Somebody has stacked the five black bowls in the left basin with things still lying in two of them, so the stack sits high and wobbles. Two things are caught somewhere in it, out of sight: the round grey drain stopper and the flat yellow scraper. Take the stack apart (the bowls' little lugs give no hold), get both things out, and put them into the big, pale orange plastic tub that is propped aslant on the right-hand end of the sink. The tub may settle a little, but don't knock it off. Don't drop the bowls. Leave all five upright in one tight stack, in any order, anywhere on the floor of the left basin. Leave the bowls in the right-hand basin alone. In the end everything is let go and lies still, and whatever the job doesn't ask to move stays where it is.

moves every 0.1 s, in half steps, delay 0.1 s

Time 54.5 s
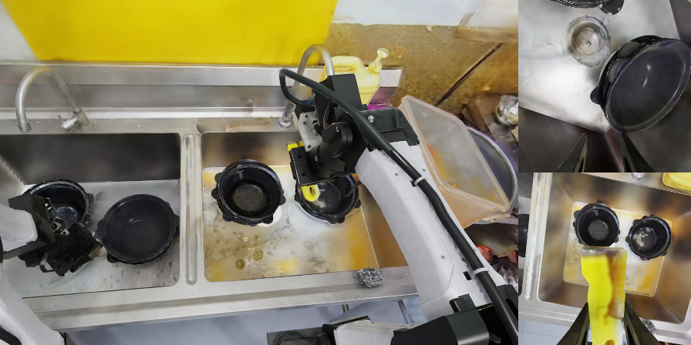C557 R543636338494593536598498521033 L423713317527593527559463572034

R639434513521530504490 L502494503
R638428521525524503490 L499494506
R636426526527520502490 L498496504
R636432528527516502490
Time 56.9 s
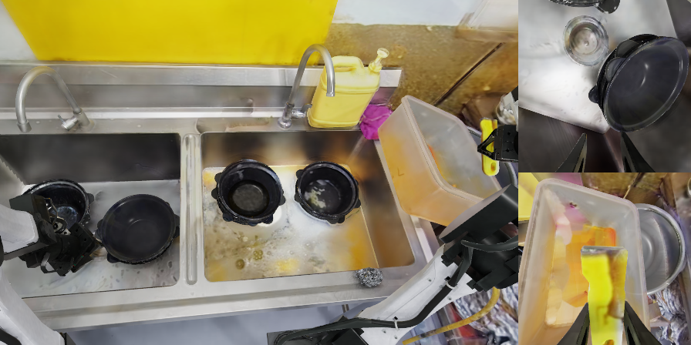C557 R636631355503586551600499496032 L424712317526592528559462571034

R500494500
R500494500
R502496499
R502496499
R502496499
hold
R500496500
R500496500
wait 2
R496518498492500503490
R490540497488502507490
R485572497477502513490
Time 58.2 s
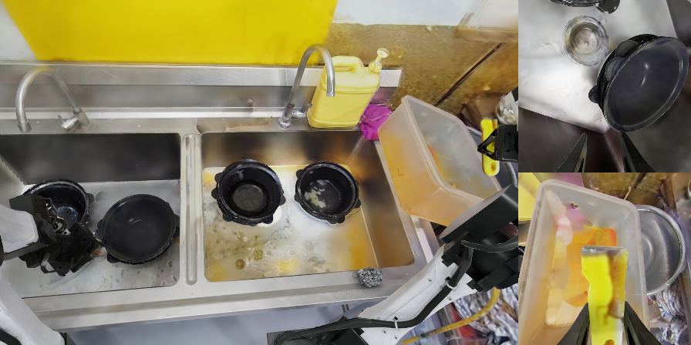C557 R636631355503586552600499497032 L424712317526592528559462571034

R479606496466502519490
R474634495458502525490 L505516504506500498500
R468646497455502527490 L508534507512500493500
R469632496460502524490 L520552497510500487500
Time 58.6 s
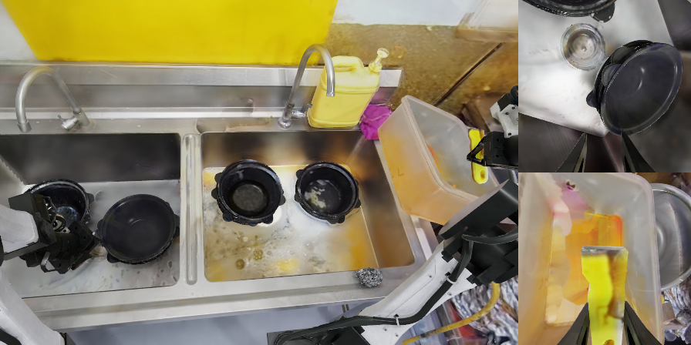C557 R634641355497591541600505496032 L422712321524591533560459568034

R472614494466504519490 L536572475500502480500
R474600492471502515490 L539572472494500482500
R471596492474502512490 L535564480492500486500
R471596495477502513490 L534560481490500490500
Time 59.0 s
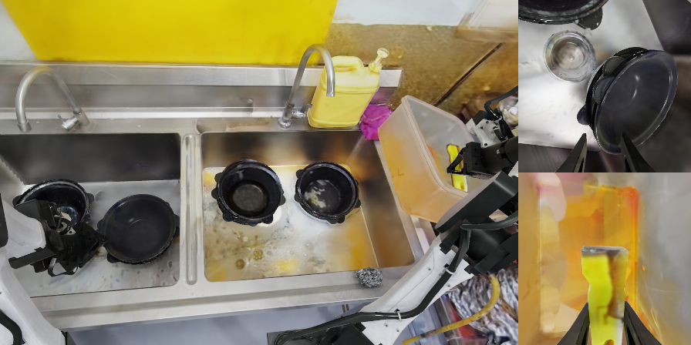C557 R632654355490595530599512495032 L424719324528587540559451564034

R471594495479500512490 L533560487488500491500
R472588497480500510490 L529554492489500493500
R474584495480500510490 L523550497492500493500
R475568494482500509490 L516536498494498495500
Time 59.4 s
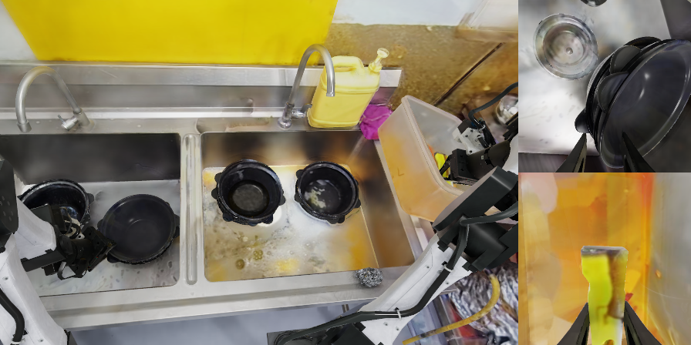C557 R630663355488596525599514494032 L427725324530587539558451565034

R479554493486500508490 L514528492492500496500
R484544492488500507490 L511522489493500498500
R484540492489500506490 L509520488493500498500
R484538492489500506490 L510522487493500498500
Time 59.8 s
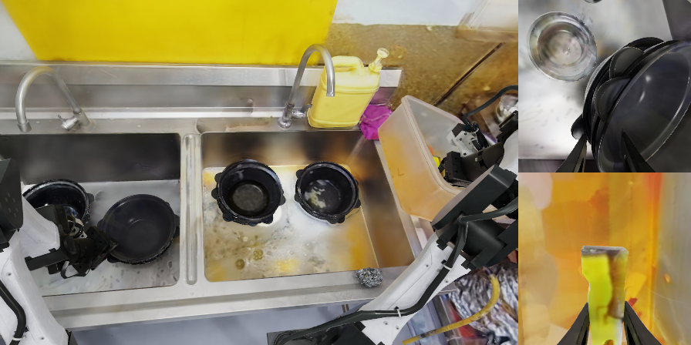C557 R629666355487596523599515494032 L428727325530587539557451566034

R483538491489500506490 L509522485493500498500
R485530494491500505490 L509518488
R490522497492500503490 L502510493
R497512500
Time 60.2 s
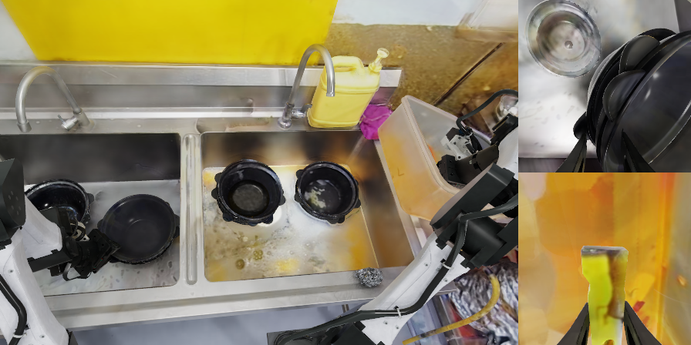C557 R627669354485597520598517493032 L429729323531588536557452567034

hold
R502496499
R500492500
R500494500
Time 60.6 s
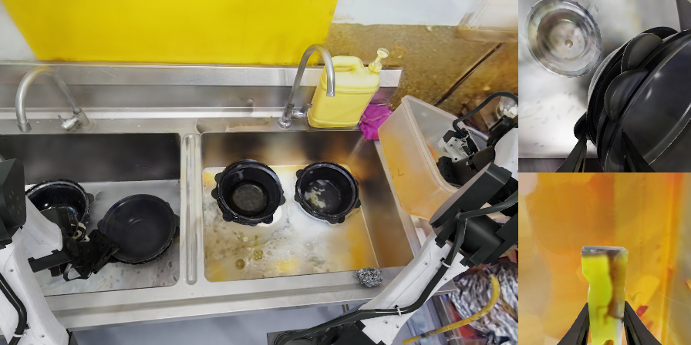C557 R627671354484597518598518493032 L429729323531588536557452567034

R501492502
R501492502
R502492503
R502494503
R502494503
R502494503
R501494502
R501496502
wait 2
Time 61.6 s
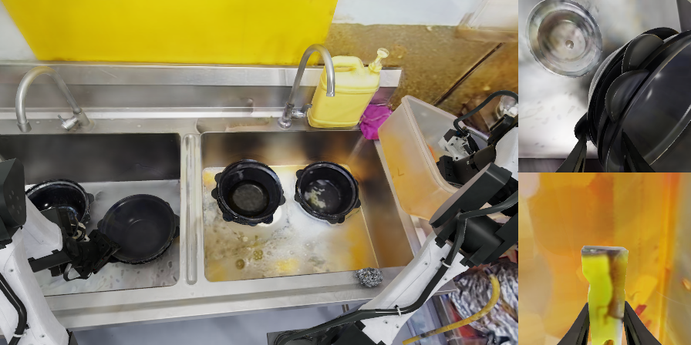C557 R627671354484597518598517493032 L429729323531588536557452567034

R500500500500500500524 L500500500500500500466
R500500500500500500524 L500500500500500500466
R500498500500500500520 L500500500500500500489
L502496503502500499490
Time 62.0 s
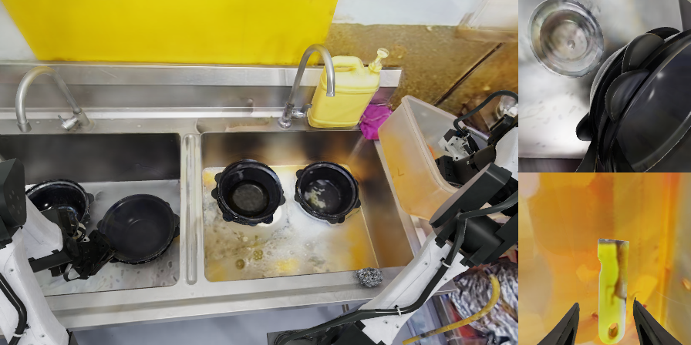C557 R627671354484597518598517493055 L429730323530588536557453567010

L502496503502502499490
L502496503502502499490
L502496503
L501496504
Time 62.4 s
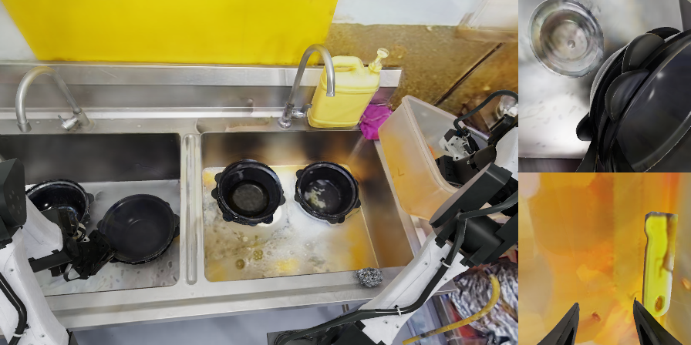C557 R627670354484597518598517493055 L429730323530588536557453567010

R504482499503500498500 L505488509505500496490
R512462499508500497500 L507478515506500495490
R519434498512500493500 L509458521507500492490
R524412499515500491500 L511438527508502491490
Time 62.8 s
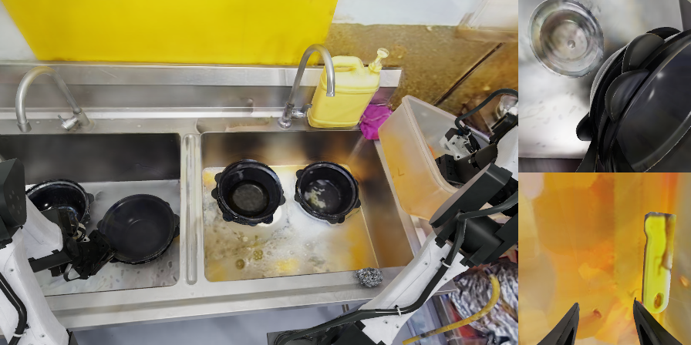C557 R627668354485597518598517493055 L429730323530588536557453568010

R530394497525500486500 L509414531513502490490
R536380497532500483500 L510394535521502488490
R533370497538500480500 L508384539526504488490
R532360498544498478500 L508380537527504486490
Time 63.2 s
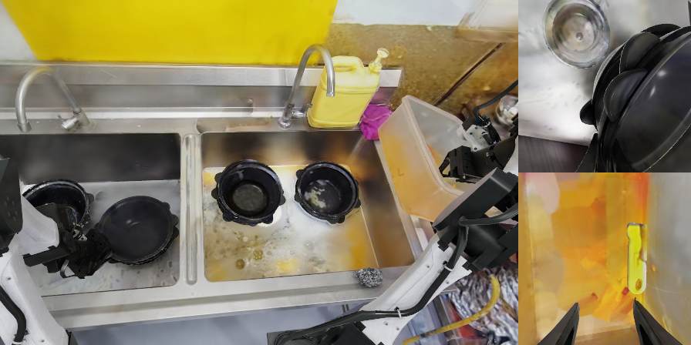C557 R631657354490596526599513493055 L429724320530591530556458572010

R528364501544496478500 L512394531527506486490
R526370500541496478500 L510408525526506485490
R521396501535496483500 L511428524525506486490
R514416499527496486500 L515440526525506486490
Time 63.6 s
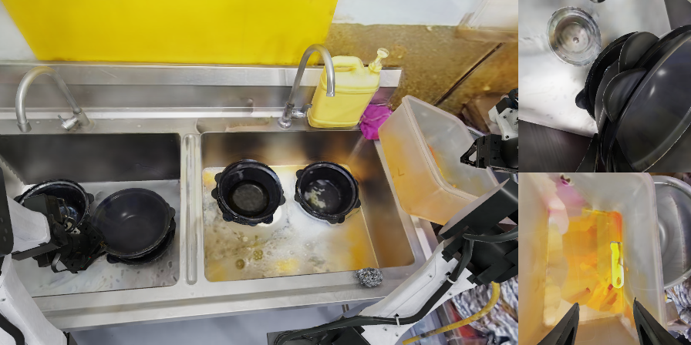C557 R636640354499590544600504494055 L428716320529591531556458572010

R509440498520496490500 L516446531526508485490
R506454498514496492500 L517446532526508485490
R503460498512498493500 L516446533526508485490
R503462498511498494500 L516446533526506485490
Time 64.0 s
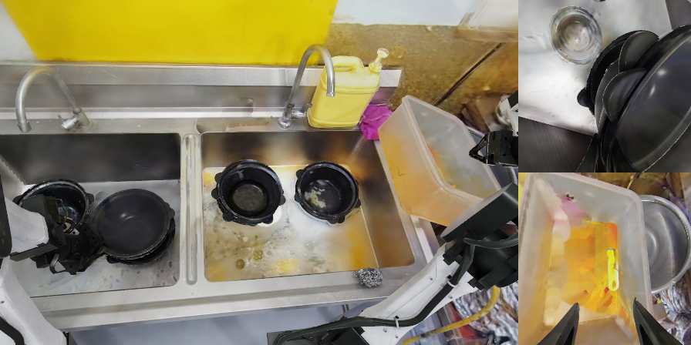C557 R637635355501587549600502496055 L427715320529591530556458571010

R504466495511498494500 L517448532525506486490
R504466495511498494500 L519458528519506485490
R502472496508500494500 L520472520515506486490
R499484496 L519484511510504487490
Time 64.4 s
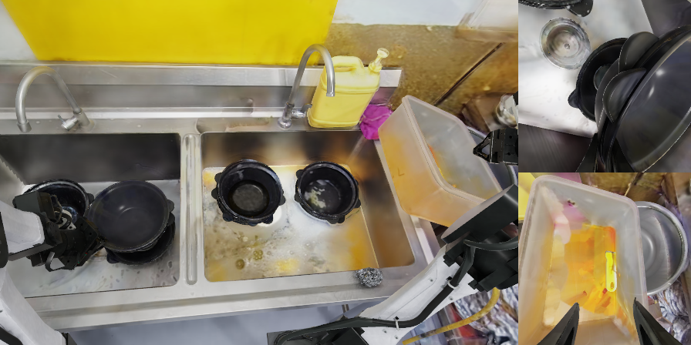C557 R638632355502585552600500496055 L428710323531588537556452567010

L513490507505502491490
R499512498 L508494504502500493490
R500518500 L505496504
R500514500 L502498503
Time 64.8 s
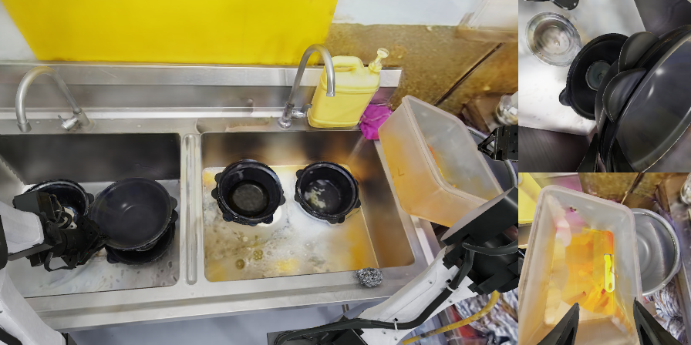C557 R637629354504584554600498496055 L429709324535585539555448565010

R500512500
R500508500
R501506502
R503506500
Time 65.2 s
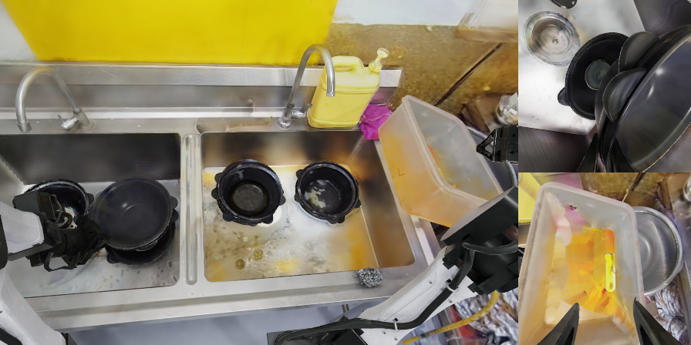C557 R637630354503584554600499496055 L430709324536585539555447565010

R501504502
R501504502
R480500498 L486494501500494503490
R458494492501504502500 L473488501498488504490
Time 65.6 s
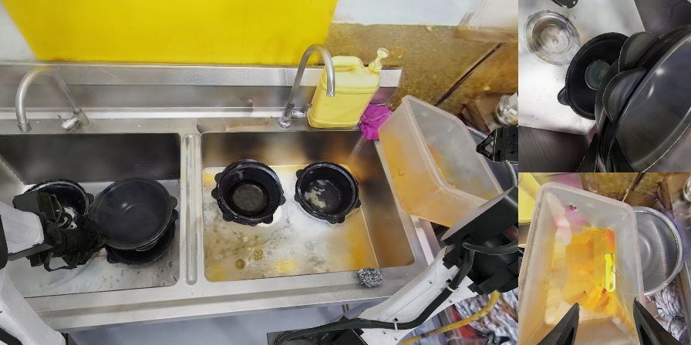C557 R637630354503584553600499496055 L430709324536585539554447566010

R418476483502508503500 L449480499493474508490
R386448480507510499500 L429476497490462510490
R360432480509512498500 L409482500489448511490
R352436476507514499500 L396488503491436512490
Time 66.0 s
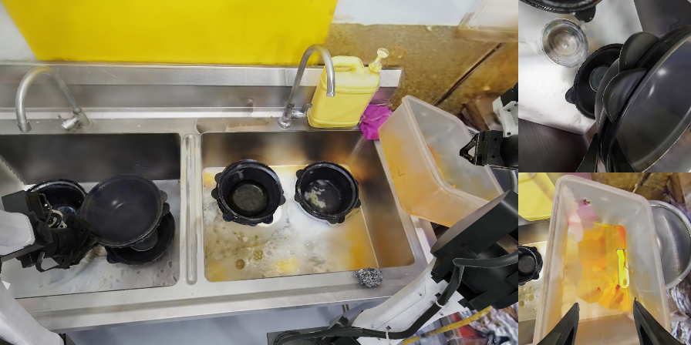C557 R625630352503584554600500494055 L424705323531586541546449573010

R353458470503514500500 L391494506492430509490
R357476469500512503500 L389498508495426509490
R359492468494506502500 L389498513495428509490
R361502469491502502500 L388498516495432509490
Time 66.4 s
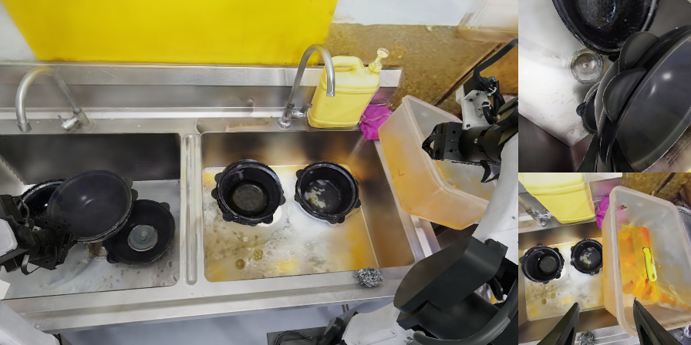C557 R595622347503583556600500494055 L410705323514587546515452586010

R362516466487494500500 L385500519495440509490
R363526464483490498500 L377502525496446511490
R364534462480486498500 L380524528495454514490
R368538464479484496500 L387550524493460513490
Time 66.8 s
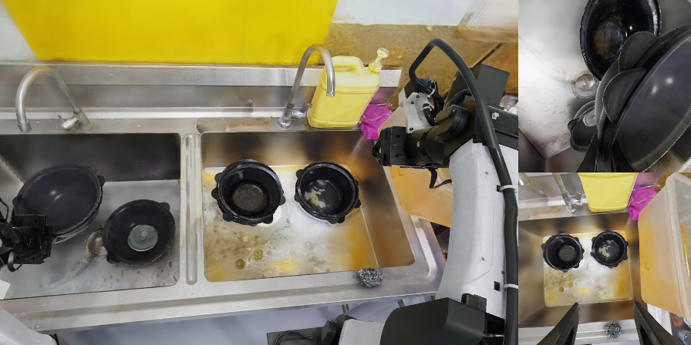C557 R572625343497586551600500504055 L399703325504587549494452587010

R369540465481482495500 L417582514489472511490
R370542470482482494500 L441602505487480510490
R372544473484482492505 L457602500489488511490
R373546477487480493505 L463592501490490513490
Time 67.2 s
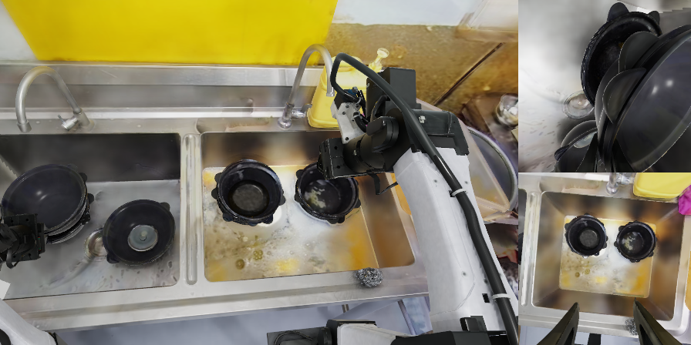C557 R547631339490590541597501523056 L391714328499587549484452586010

R375552486487478493505 L462574507491492515490
R374562494485478491500 L459570506488492517490
R372570498486476488506 L472568497485492514490
R372570501489474489505 L472562499485494514490
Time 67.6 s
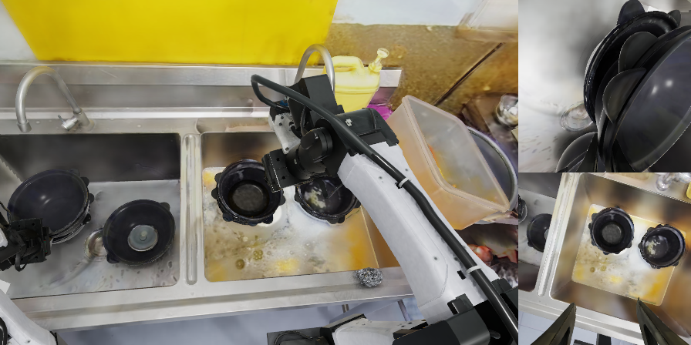C557 R523639336484593533591501540063 L389723330498587550482450585010

R372568506491470489508 L475550497487494513490
R372562511494468489506 L478538494487496513490
R365554519497466492508 L481532492487496513490
R360550523499464493505 L482530494488498514490
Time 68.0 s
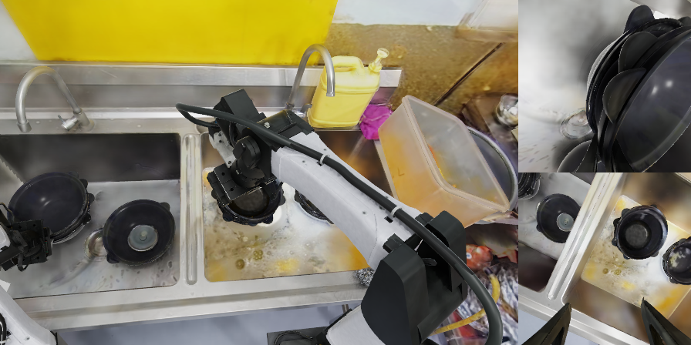C557 R501652335484596522582500558073 L388726331497587549481451585010

R359550521499460493508 L482530494488498514490
R358554519498458494506 L481530492488498514490
R360560518499458496507 L484524492489498511490
R361568514499458496505 L488516491490498510490
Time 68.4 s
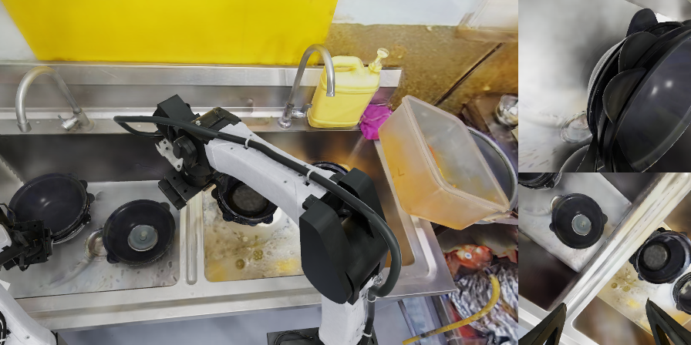C557 R479662338483597516568499573083 L387728331495588548481452586010

R374588507498460497506 L490510490492498509490
R384602504498464497500 L493508491495498506490
R409622500498472497500 L494506492
R423634499499476498500 L495506491
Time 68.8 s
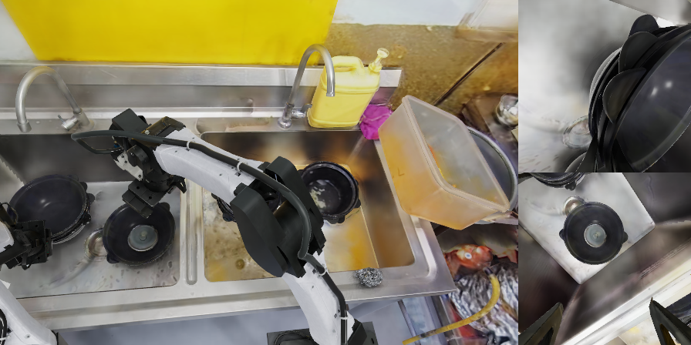C557 R459678339483598511553500585090 L386729331493588546483453587010

R447642493499482498500 L497504492
R460648491499488498500 L497504492
R473642488500490497500 L498504494
R485644481498492494500 L498504494
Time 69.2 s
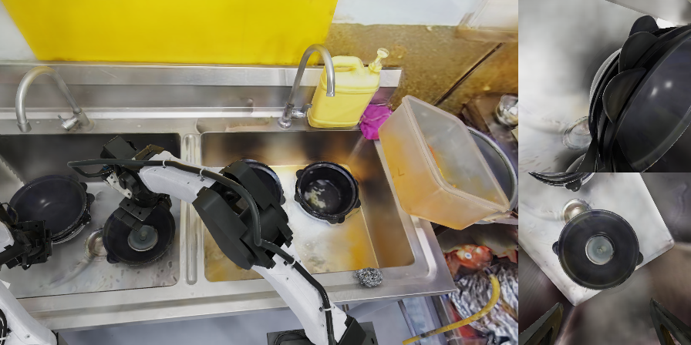C557 R449702341479597512547499588090 L386729331492588546483453587010

R494628476495494491500 L498504494
R498610478495494491500 L498504494
R495584484497496492500 L498504494
R487564493 L498504494
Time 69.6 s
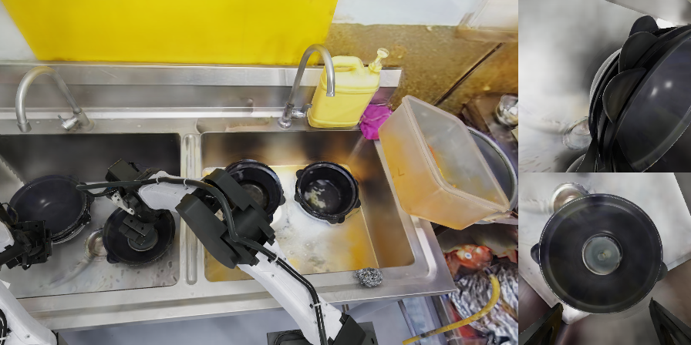C557 R449718339481598510545500589090 L386729331492588546484453587010

R483538498 L501502494
R482518499 L501502494
R484508499 L501502494
R484508499 L501502494
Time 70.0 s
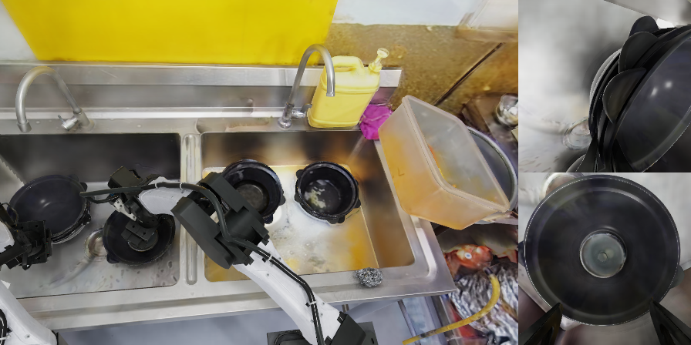C557 R449723339483598509545500589090 L386729331492588546484453587010

R486508498 L501502494
R486510498 L501502494
R490510497 L501502494
R498510497 L501502494
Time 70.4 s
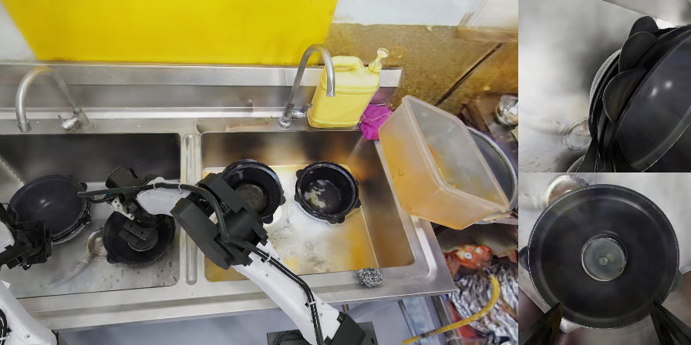C557 R447723339482598509544500590090 L386729331492588546484453587010

R500506500 L502502496
L502502496
L503502498
L503502498
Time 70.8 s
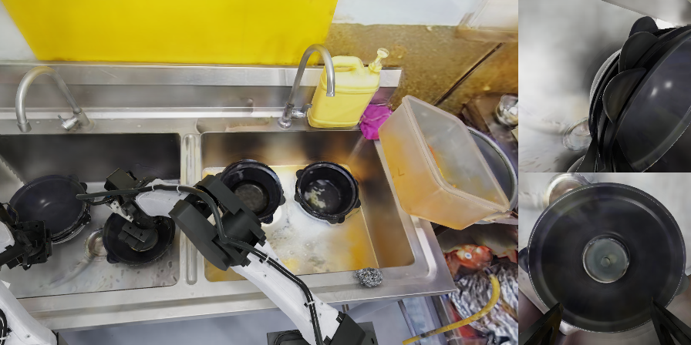C557 R447724338482598509544500590090 L386729331492588546484453587010

hold
hold
R497522502 L502502496499500498520
R492544503 L502502496499500498520
R490576503 L503502498499500498515
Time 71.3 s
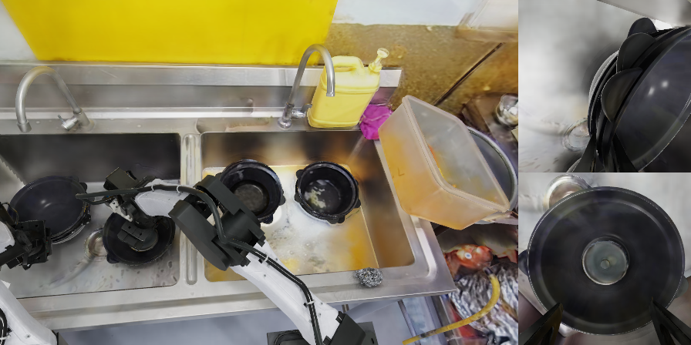C557 R446725339481598509544500590090 L385729331491588547484452586021

R487594503 L507508489495500496500
R487584503 L508486481486500495500
R488564504 L509464473479500493500
R488540507 L503436472475500497500
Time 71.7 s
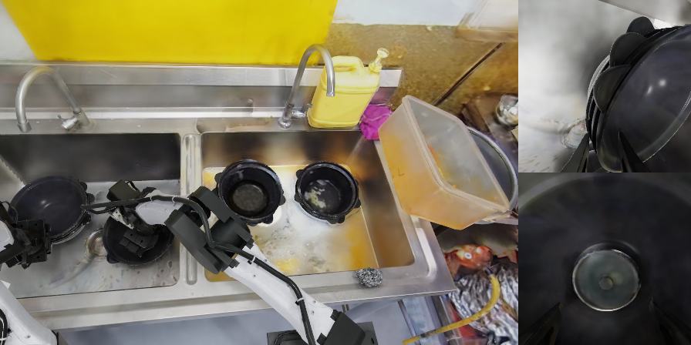C557 R445740339483598508544500590090 L387728329494590543482457589028

R486526508 L490408490482502504500
R491524505 L488404494485514507500
R496528501 L490410500491528507500
R503522498 L499426508502550509500
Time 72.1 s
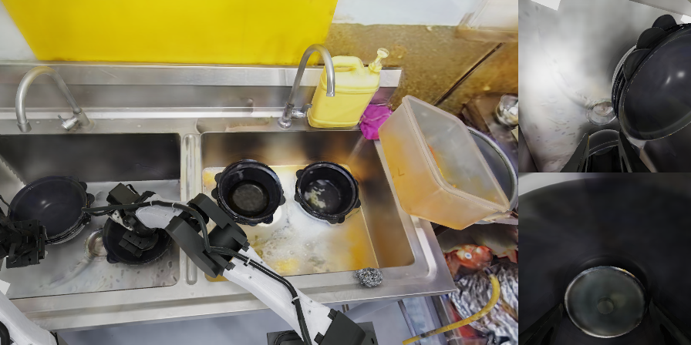C557 R442745341481598510543500590090 L390718321500597526481474595029

R506514495 L506438511509566508500
R505504496 L516448511512578506500
L521448511515584503500
R505502496 L517448515520580502506
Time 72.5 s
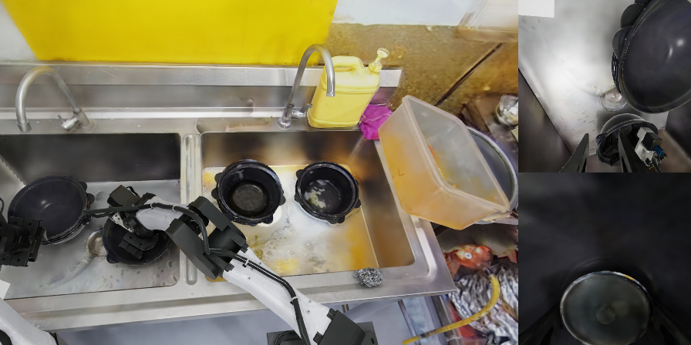C557 R442748341481598510543500590090 L393711318506598521510478597029

R505502496 L512448519520576502506
R505502496 L504454522520560502500
L500460523520548502500
L494466525520530502500
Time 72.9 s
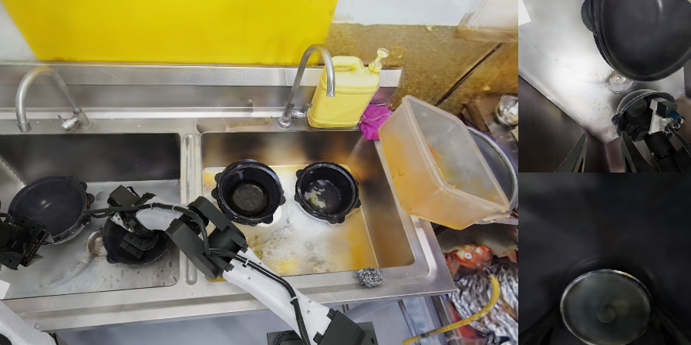C557 R442748341482598509543500590090 L397707316515597519541476588034

L491472525517518502500
L490474526514510502500
L490474523513506500500
L488474524513504500500
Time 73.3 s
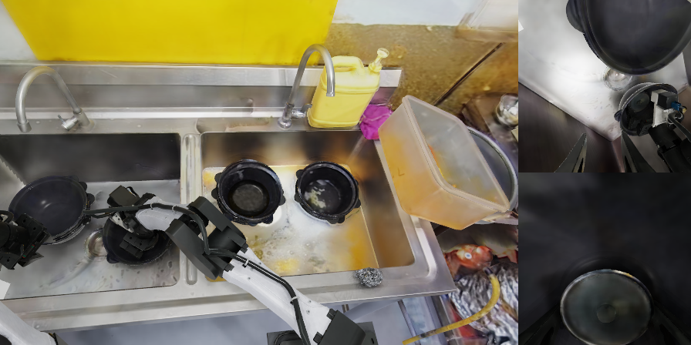C557 R442748341482598509543500590090 L397706316516597520549475583034

L488476524513504500500
L492478522513502500500
L497486512507500499500
L501496504
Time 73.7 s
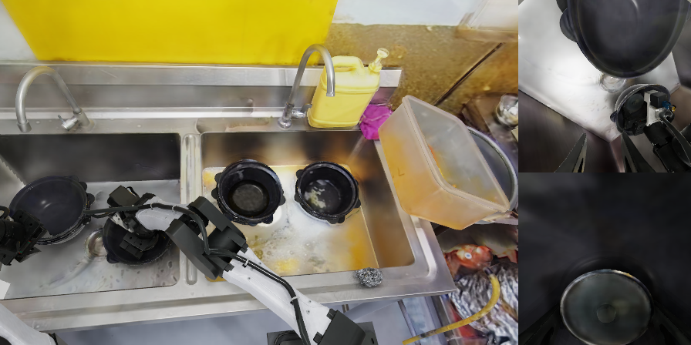C557 R442748341482598509544500590090 L396703319517596525550470581034

hold
hold
hold
R502502499500498500480
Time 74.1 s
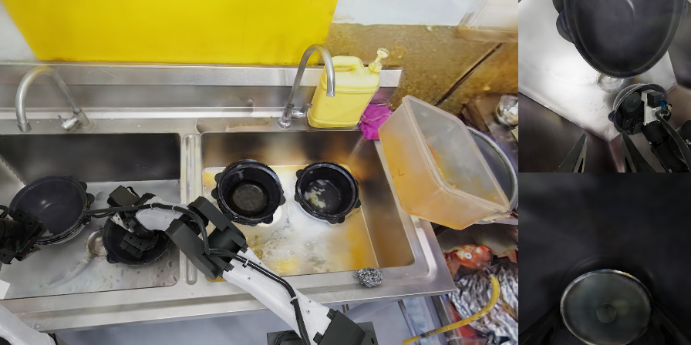C557 R442748341482598509544500590090 L396703320517595525550470581034

R502500499500498500480
R503500500500500500484
R502500499500500500484
R502502499500500500484
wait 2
R503484500
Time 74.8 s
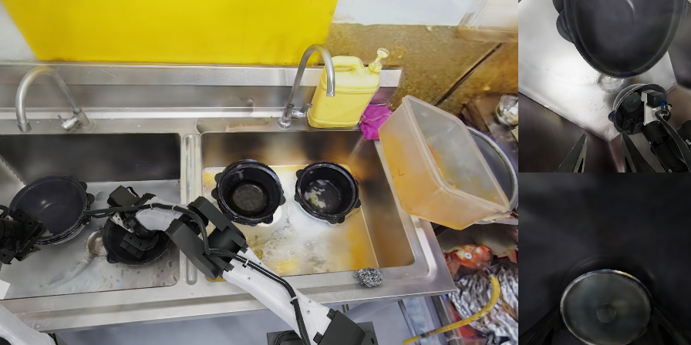C557 R442748340482598509544500590087 L396703319517595525550470581034

R502468499
R502434499
R494400505
R484350515502500506490
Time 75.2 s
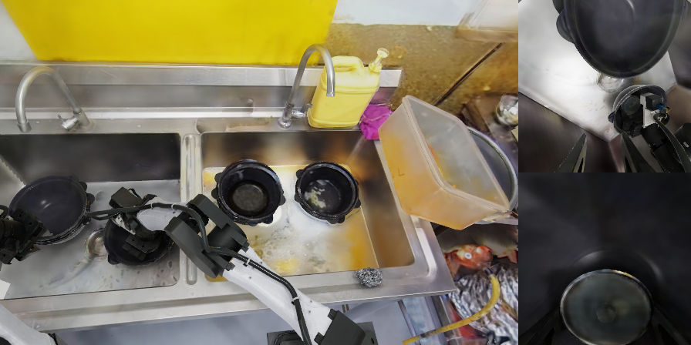C557 R446747338485599507544500590087 L396703319517595525550470581034

R468306527507500512490
R469280532511500517490
R476278531512502519490
R494290522508502514490
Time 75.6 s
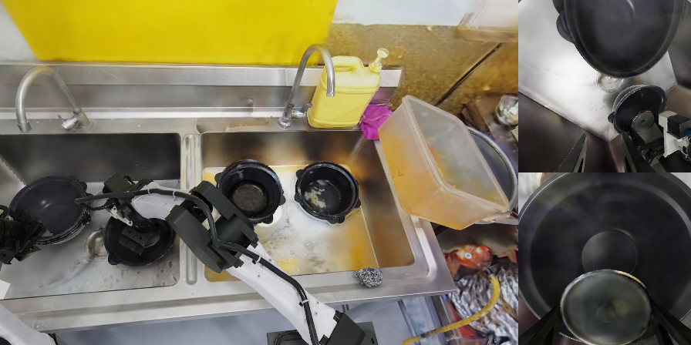C557 R447726337487599505544501590087 L396703319517595525550470581034

R507302515506504511490
R519310515507506509490
R525308519509508511490
R544312521511514514490 L519512498502504499500
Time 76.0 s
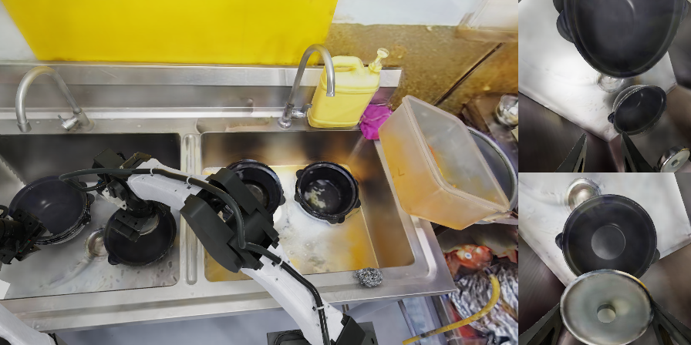C557 R450700335488599505544501590087 L396703319517595525550470581034

R559318520512520516490 L539526498503506498500
R585334518511528514490 L566542494502508496500
R599348517513534513490 L595554485500510490500
R619370513513540513490 L609560486501512489500
